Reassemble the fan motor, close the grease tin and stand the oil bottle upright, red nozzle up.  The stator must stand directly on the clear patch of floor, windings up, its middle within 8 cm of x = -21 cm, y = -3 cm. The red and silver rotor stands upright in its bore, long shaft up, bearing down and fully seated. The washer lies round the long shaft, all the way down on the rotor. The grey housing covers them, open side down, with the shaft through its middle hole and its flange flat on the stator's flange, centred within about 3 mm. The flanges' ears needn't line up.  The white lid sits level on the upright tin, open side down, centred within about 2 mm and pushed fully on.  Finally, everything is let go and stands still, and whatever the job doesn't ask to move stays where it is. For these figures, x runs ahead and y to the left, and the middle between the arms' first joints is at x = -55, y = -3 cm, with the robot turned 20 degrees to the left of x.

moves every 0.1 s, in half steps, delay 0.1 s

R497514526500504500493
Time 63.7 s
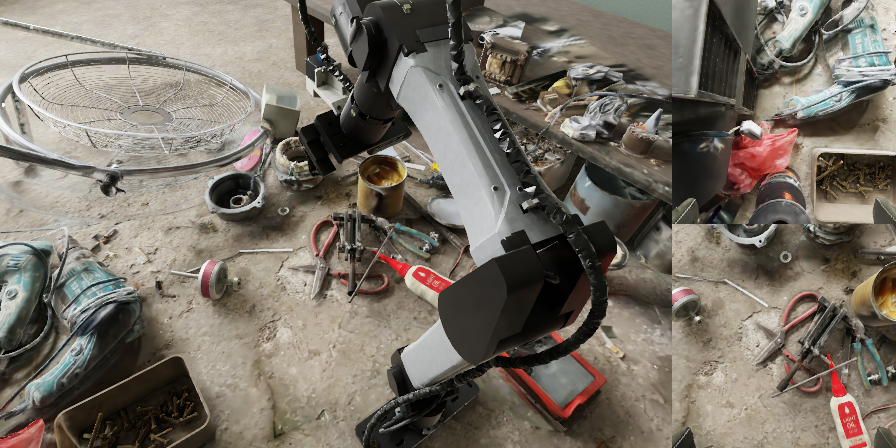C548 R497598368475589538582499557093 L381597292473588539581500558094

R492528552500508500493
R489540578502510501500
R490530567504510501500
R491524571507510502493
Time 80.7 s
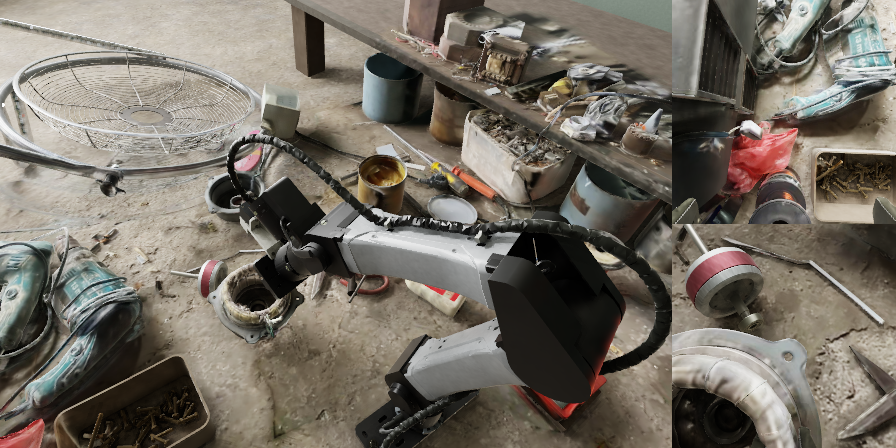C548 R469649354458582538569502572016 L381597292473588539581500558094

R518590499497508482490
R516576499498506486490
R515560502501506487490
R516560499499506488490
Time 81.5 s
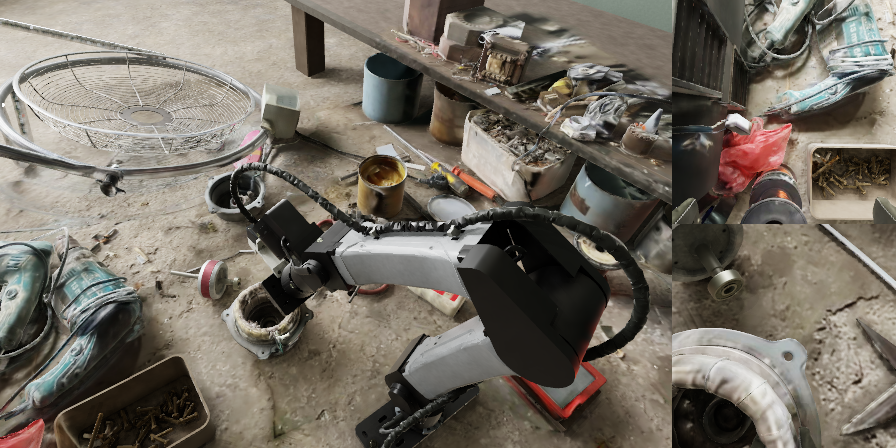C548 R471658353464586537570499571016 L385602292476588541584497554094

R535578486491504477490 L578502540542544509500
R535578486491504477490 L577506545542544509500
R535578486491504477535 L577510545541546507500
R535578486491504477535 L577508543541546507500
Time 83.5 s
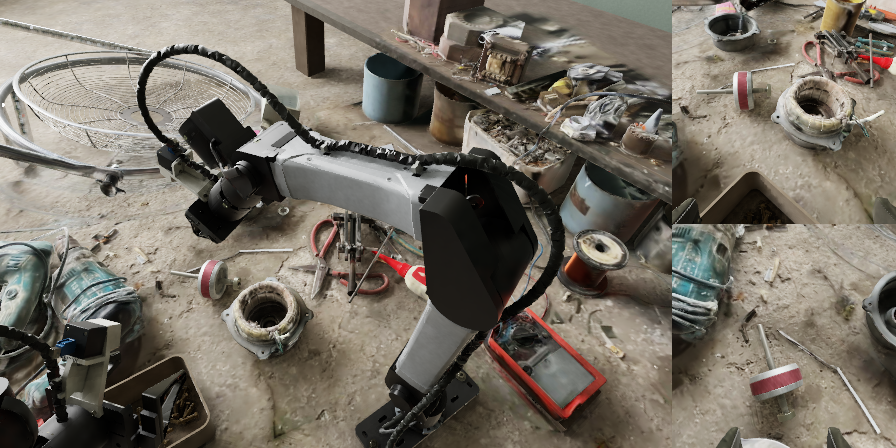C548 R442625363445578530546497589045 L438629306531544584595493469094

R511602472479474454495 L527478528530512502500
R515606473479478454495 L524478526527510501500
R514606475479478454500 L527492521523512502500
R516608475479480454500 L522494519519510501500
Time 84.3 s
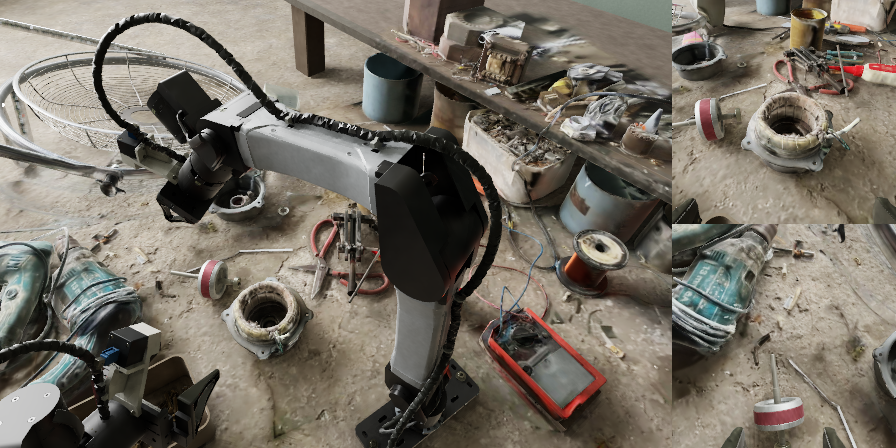C548 R432620366442578523530495595041 L446633310541533585590498457094

R526616474479488456500 L512490511515504500500
R528616473479488456500 L509490510515504500500
R532618472477490457500 L505484509513502501500
R537620471477492455500 L502480508511500501500
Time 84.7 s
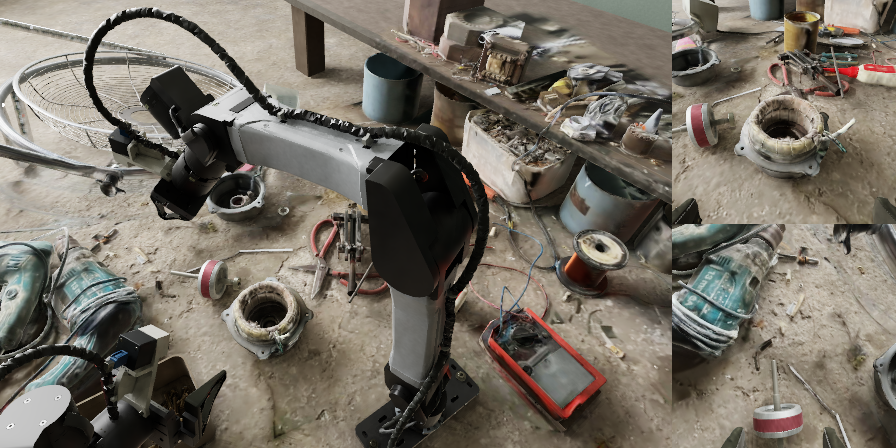C548 R430619366441578521527494596041 L448635311543531585589500455094

R538622473477494455500 L502480508510500499500
R540622474479496456500 L502482506508500500500
R540622474479496456500 L500484506508500500500
R540622472479496456500 L501486504506500500500
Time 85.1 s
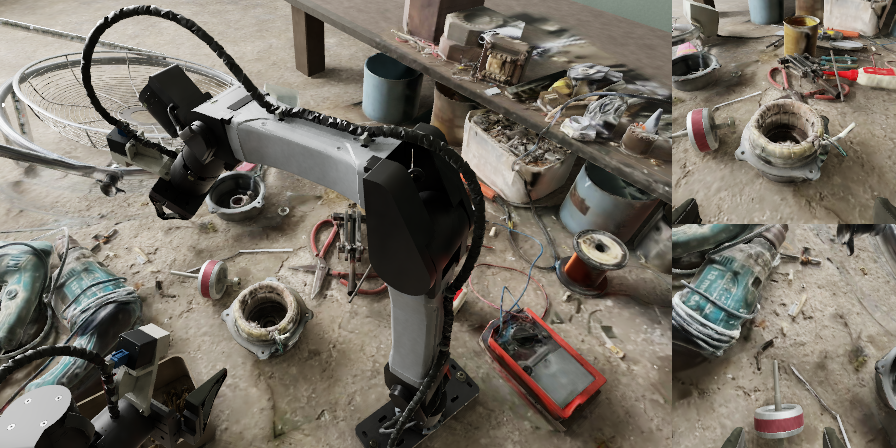C548 R429619366441578520526495596041 L448634312543530585589500454094

R540622472479496456500 L501486504506500500500
R540622474479496456500 L501486504506500500500
R540622474479496456500 L501488504
R540622474479496456500 L501488504
R540622474479496456500 L501488504
R540622474479496456500 L501488504
R541614476480496458500 L501488504
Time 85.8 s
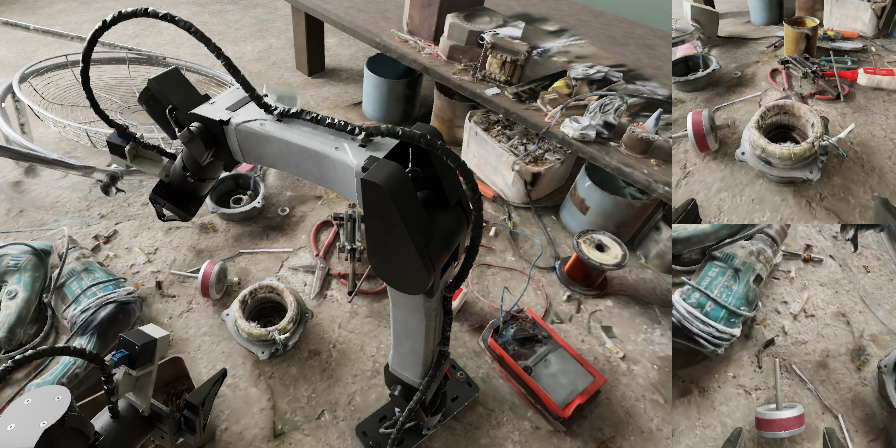C548 R429621365443580519525495597041 L448634312543529585589501454094

R540594478484498465500 L499490504
R533560484488500474500 L499492502
R526532488493500483500 L499494502
R522528490494500485500
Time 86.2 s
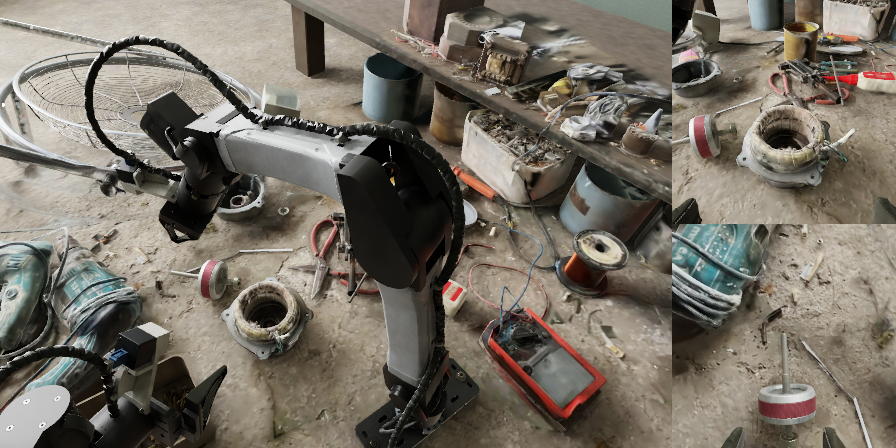C548 R432631364452586514523498597041 L448633312544528586589502454094

R520526490494500487500
R520526490494500487500
R520526490494500487500
R520526490494500487500
R520526490494500487500
R520526490494500487500
R518526491494500487500
R514522492495502489500
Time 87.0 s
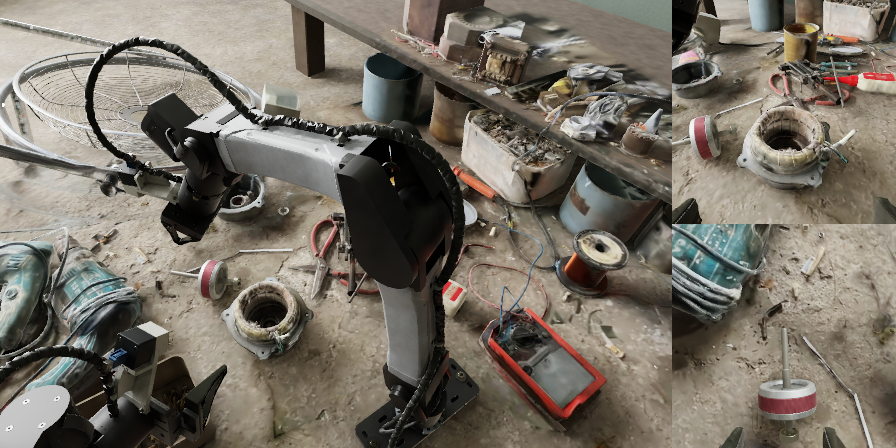C548 R433632363454588513523498597041 L448632312544527586589502454094

R509516495496502493500
R505512496
R504508499
R504508499
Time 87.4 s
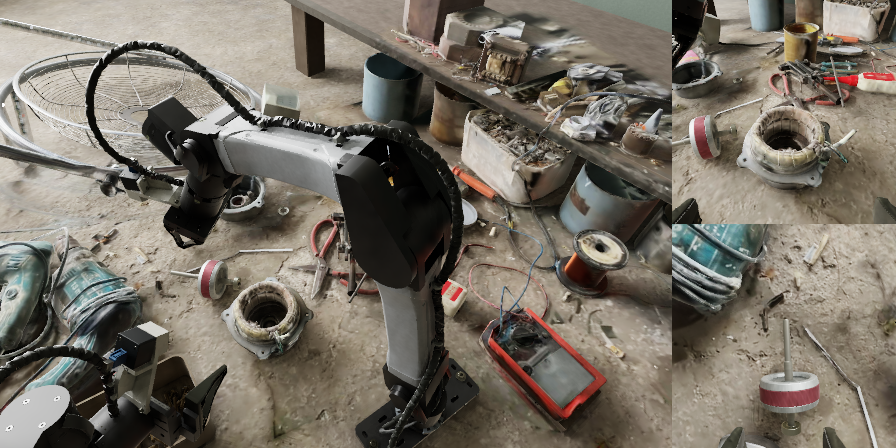C548 R434633362456589512523498597041 L448633312544527586589502454094

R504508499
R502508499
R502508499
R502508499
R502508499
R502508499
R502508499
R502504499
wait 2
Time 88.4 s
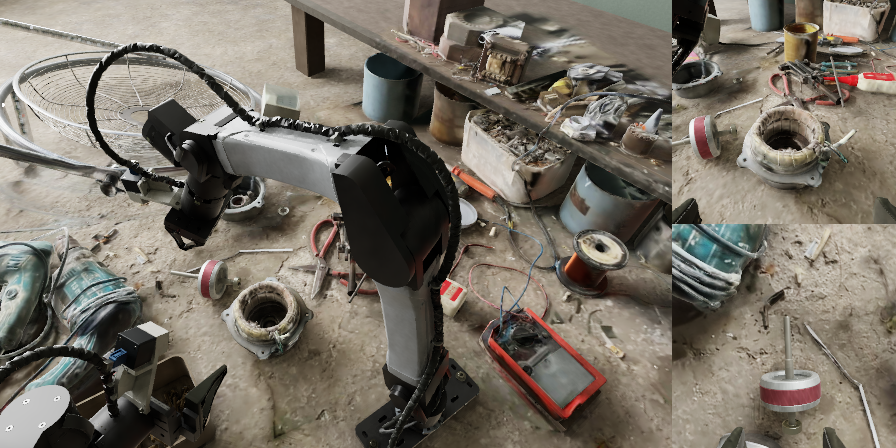C548 R434634362457590512523498597041 L448633312544527586589502454094

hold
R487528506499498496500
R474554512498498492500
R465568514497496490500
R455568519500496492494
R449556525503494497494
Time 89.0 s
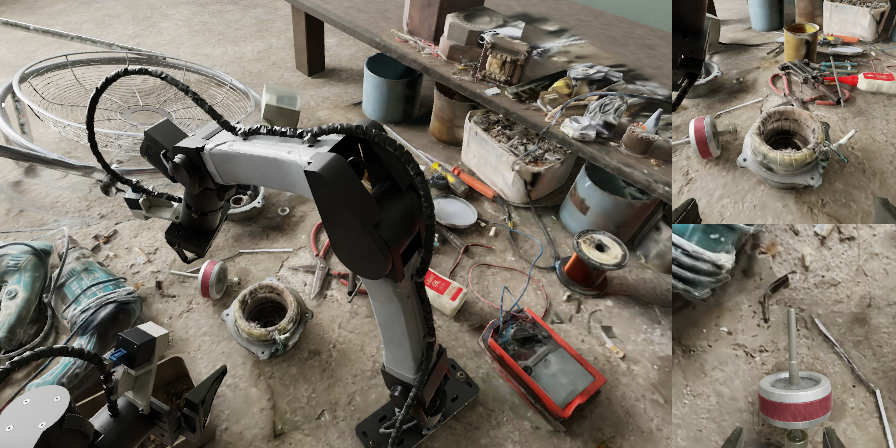C548 R433645362465593507522501598040 L448633312544527586589502454094

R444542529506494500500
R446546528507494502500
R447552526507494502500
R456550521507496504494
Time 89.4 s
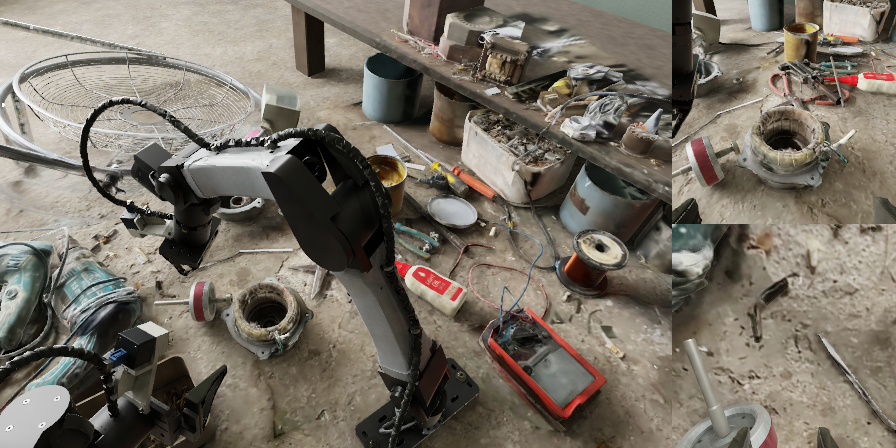C548 R428657364470595505520502598035 L448633312544527586589502454094

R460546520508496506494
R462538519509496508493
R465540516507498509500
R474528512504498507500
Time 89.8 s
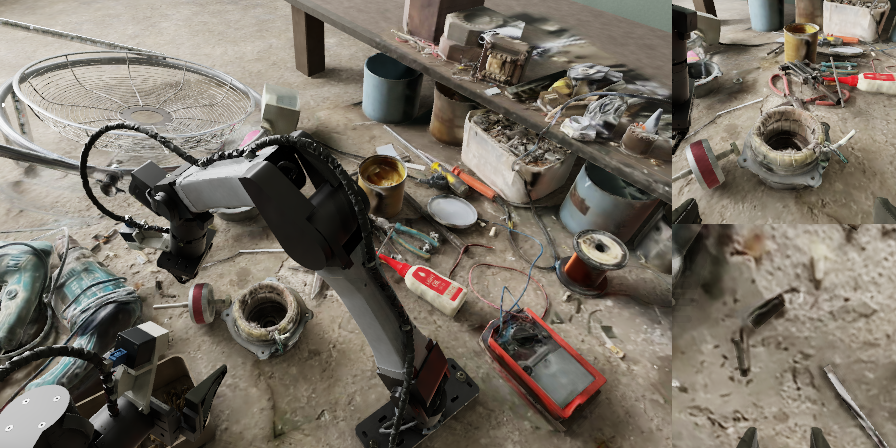C548 R424666366470595505519501598027 L448632312544527586589502454094

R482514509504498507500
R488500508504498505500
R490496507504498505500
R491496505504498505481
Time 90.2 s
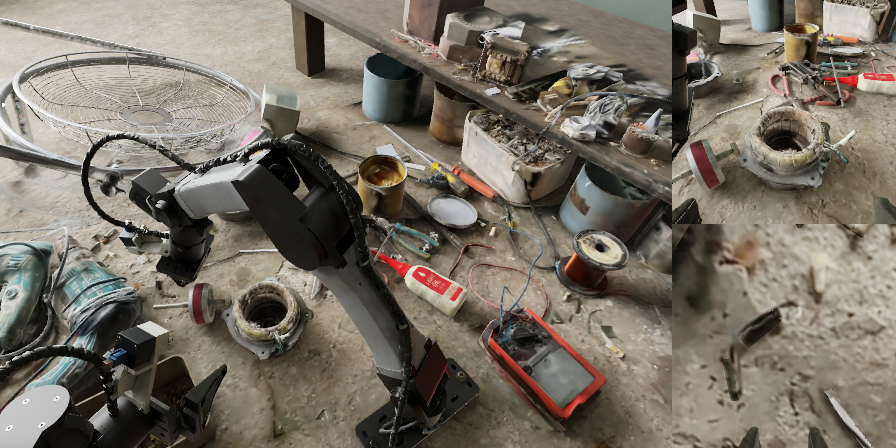C548 R422669366469595506519500598026 L448632312544527586589502454094

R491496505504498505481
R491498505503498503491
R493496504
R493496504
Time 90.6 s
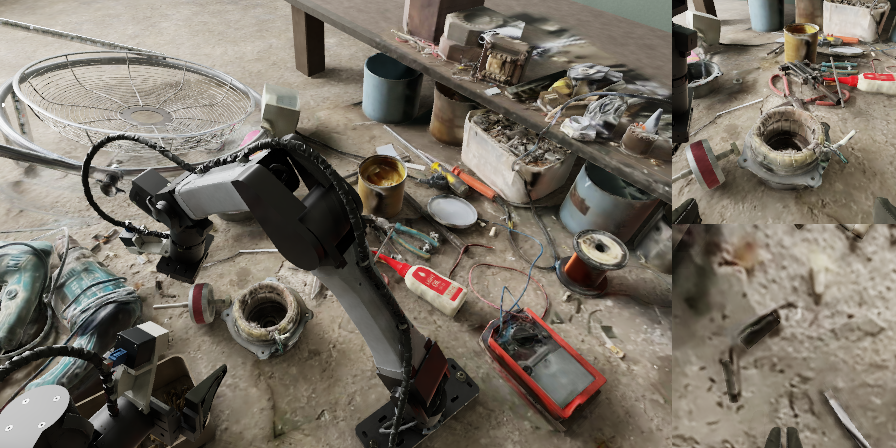C548 R422669367469595506519500598005 L448632312544527586589502454094

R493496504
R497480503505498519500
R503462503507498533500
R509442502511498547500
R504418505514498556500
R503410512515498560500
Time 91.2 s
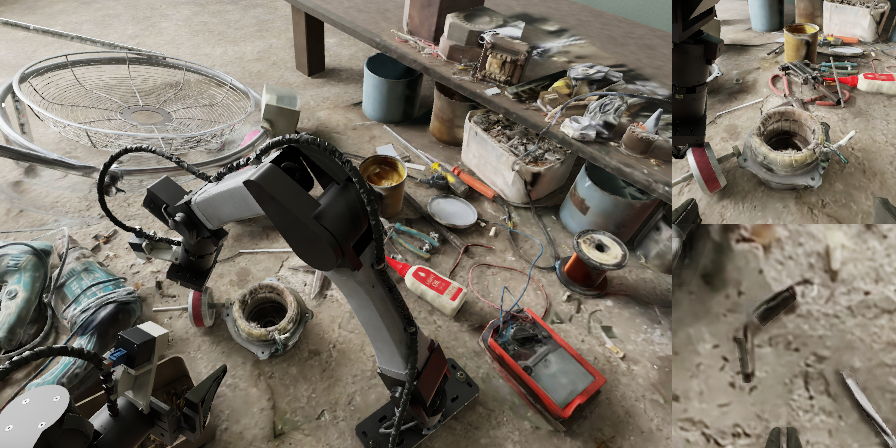C548 R426669364461592507519500598004 L448632312544527586589502454094

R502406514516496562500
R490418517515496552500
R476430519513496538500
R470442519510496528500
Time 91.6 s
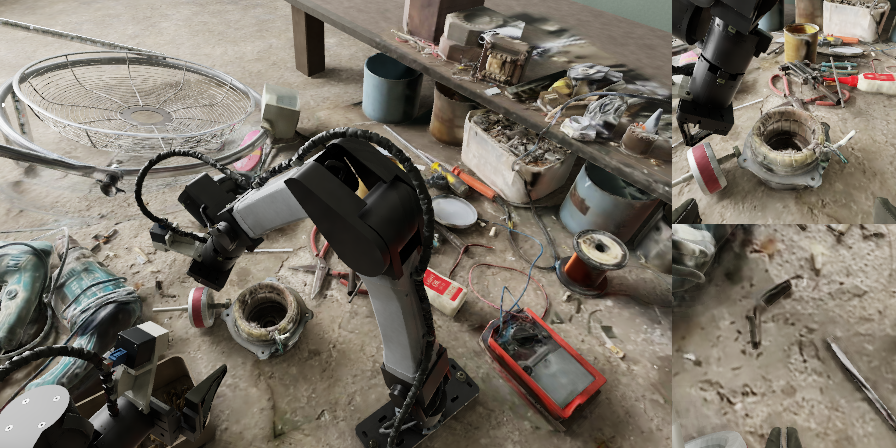C548 R430663363444582511520501598004 L448632312544527586589502454094

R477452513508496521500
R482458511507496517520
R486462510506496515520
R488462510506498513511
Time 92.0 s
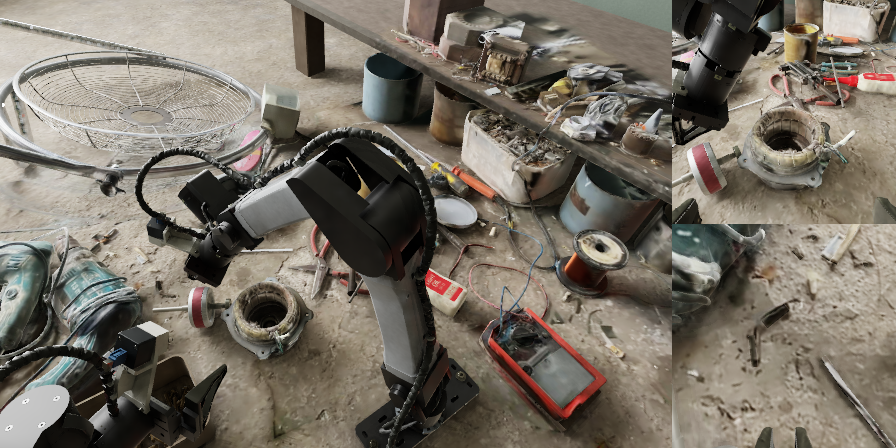C548 R428662364440579512519500598018 L448632312544527586589502454094

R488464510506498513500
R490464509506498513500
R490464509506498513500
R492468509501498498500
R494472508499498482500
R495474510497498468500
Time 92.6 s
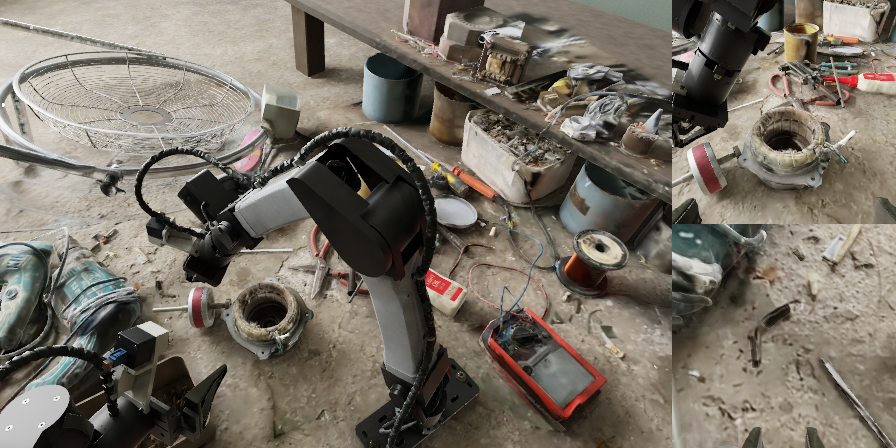C548 R428661364440580511519500598023 L448632312544527586589502454094

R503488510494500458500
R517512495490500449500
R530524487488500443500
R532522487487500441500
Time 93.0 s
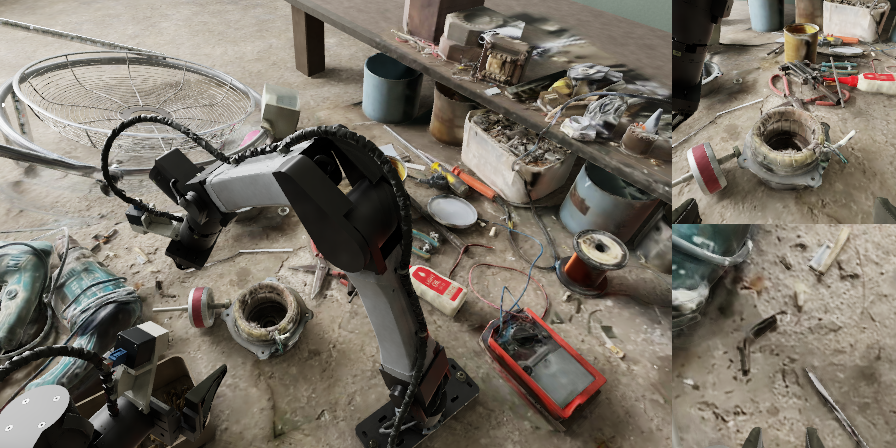C548 R425657367454588510519498598023 L448632312544527586589502454094

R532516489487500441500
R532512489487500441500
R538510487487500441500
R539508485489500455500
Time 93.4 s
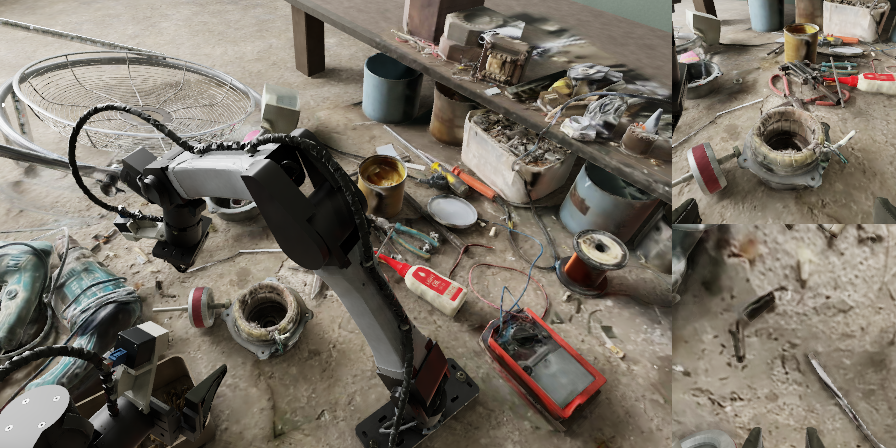C548 R424660367478597506518498598023 L448632312544527586589502454094

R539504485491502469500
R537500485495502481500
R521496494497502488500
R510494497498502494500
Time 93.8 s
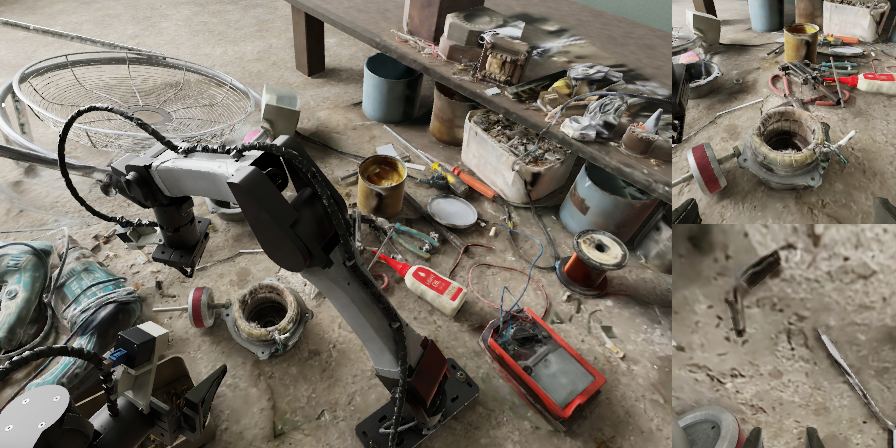C548 R428661366492600502517499599023 L448632312544527586589502454094

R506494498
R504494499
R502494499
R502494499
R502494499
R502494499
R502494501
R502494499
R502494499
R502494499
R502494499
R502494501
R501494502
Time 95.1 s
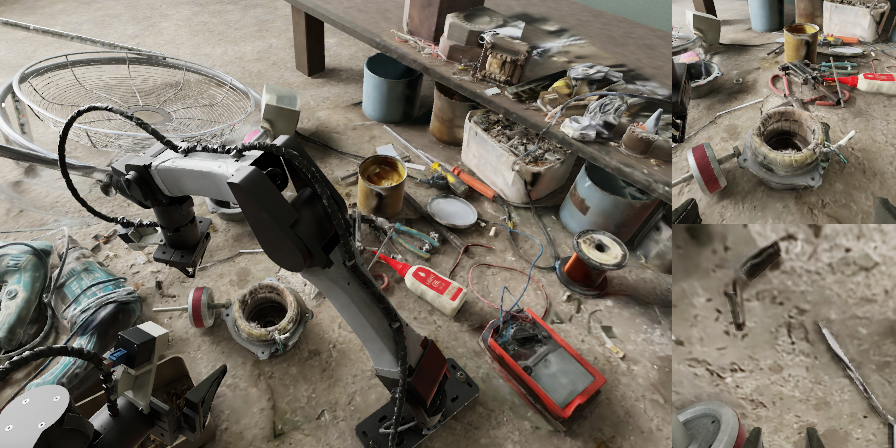C548 R429661365494600502517499599023 L448632312544527586589502454094

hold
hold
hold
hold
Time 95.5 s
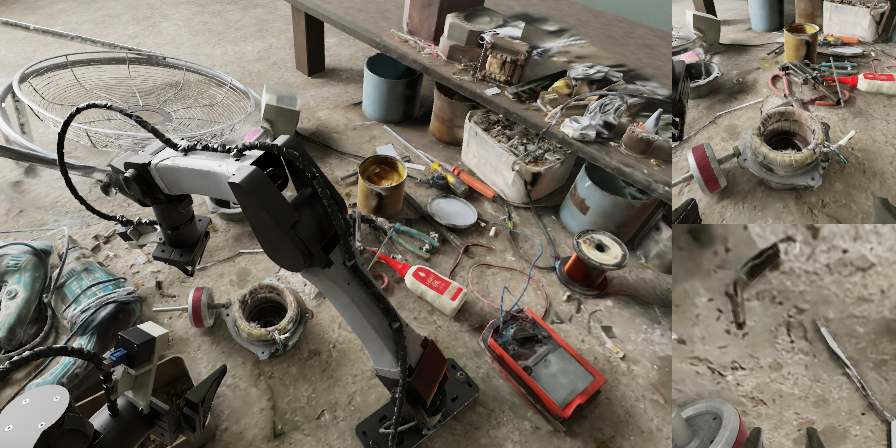C548 R429660366494600502517499598023 L448632312544527586589502454094

R488494474501490510500
R476486446500478521500
R479486448500480521500
R462460440504474534508
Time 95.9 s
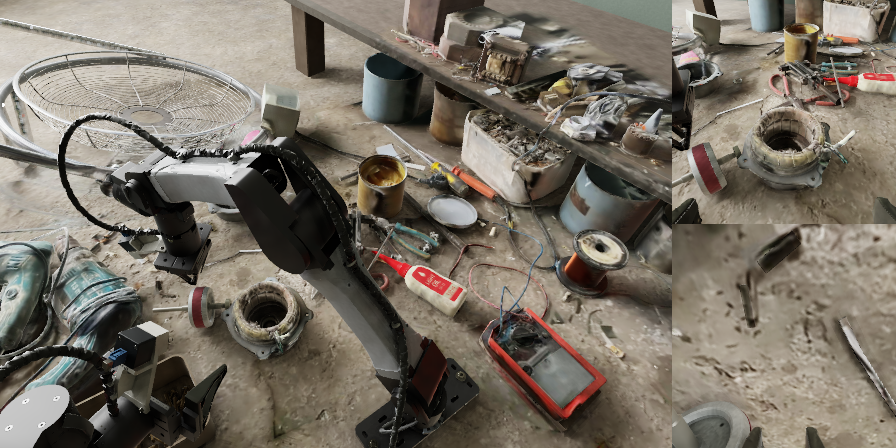C548 R429663362494600501514500599023 L448632312544527586589502454094

R450446435504468543508
R459452449504474536500
R454470449502472535500
R453490451502474537500
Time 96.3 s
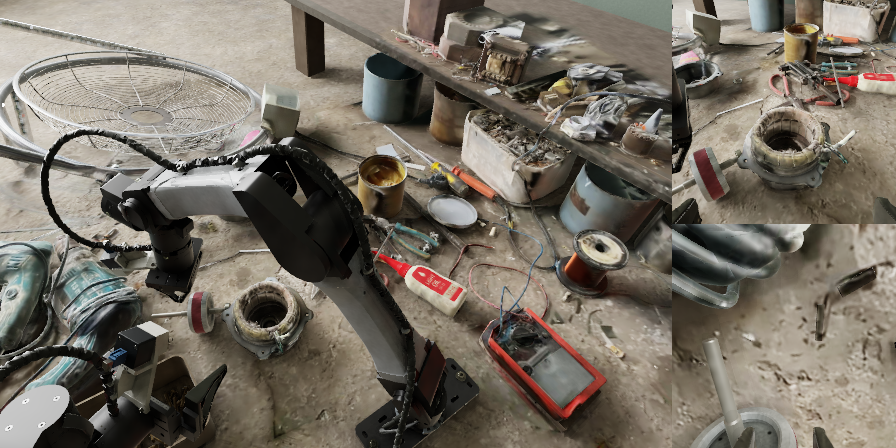C548 R426660352483598500503500600031 L448632312544527586589502454094

R462514463502478529500
R462520477503484526500
R457520496505490524495
R465532502504494520495
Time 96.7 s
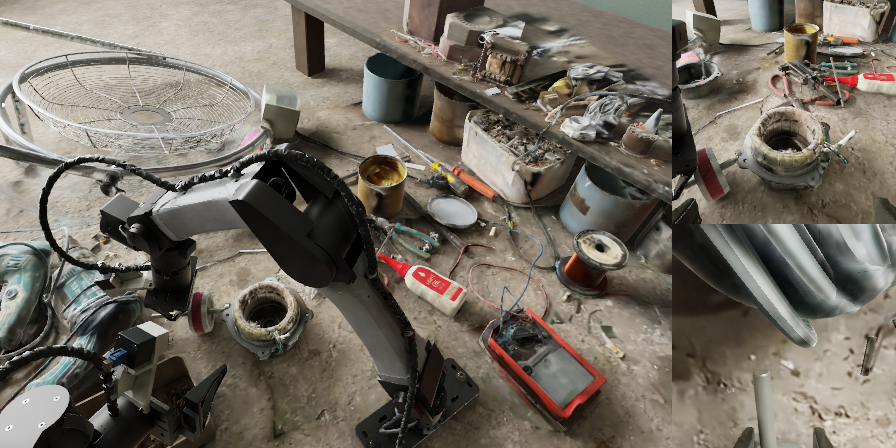C548 R423666347476597498495501600030 L448632312544527586589502454094

R473526499502494514500
R480520497499494511500
R486510494498494509500
R490502493498494509500
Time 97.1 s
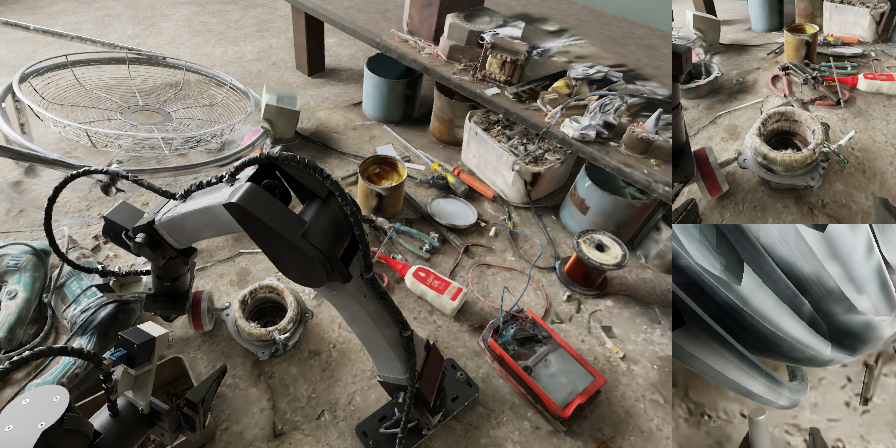C548 R420669348472596499495499600027 L448632312544527586589502454094

R492502494500494506481
R492502494500494506481
R495502495500494506491
R496502499502496506500
